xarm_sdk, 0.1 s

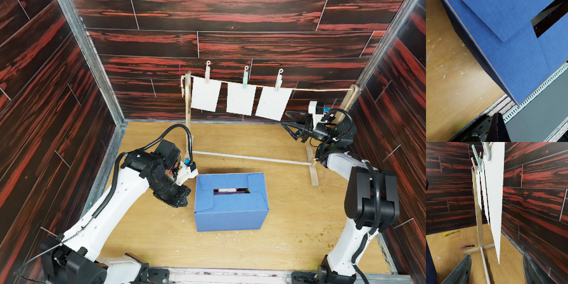R 479 -200 310, 39 91 13, 92 -39 -3, 60. L 191 153 211, -4 -40 -92, -49 -79 36, 0. Camera -101 53 893, 63 2 -78, 3 -100 0
right.set_servo_cartesian([479.4, -199.5, 310.4, -12.6, -82.4, -100.4])
right.set_gripper_position(556)
left.set_servo_cartesian([190.8, 153.3, 210.7, 158.4, -9.5, -28.2])
left.set_gripper_position(0)

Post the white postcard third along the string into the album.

right.set_servo_cartesian([488.8, -185.5, 306.4, -19.3, -82.2, -92.5])
right.set_gripper_position(562)
left.set_servo_cartesian([190.8, 153.3, 210.7, 158.5, -9.5, -28.2])
